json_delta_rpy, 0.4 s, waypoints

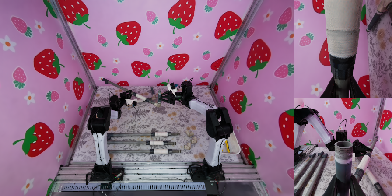R 419 -40 238, -2 100 -4, 100 2 -5, 21. L 554 189 145, 84 -54 -2, -2 0 -100, 22. Camera -133 45 894, 64 1 -77, -1 -100 -2

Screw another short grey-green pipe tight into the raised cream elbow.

{"right": {"position": {"x": 0.7, "y": 0.3, "z": -4.7}, "rotation": {"roll": -1.1, "pitch": 0.6, "yaw": -17.8}, "grip": 0.00}, "left": {"position": {"x": 0.4, "y": 0.4, "z": 1.9}, "rotation": {"roll": -1.6, "pitch": 0.8, "yaw": 0.4}, "grip": 0.00}}
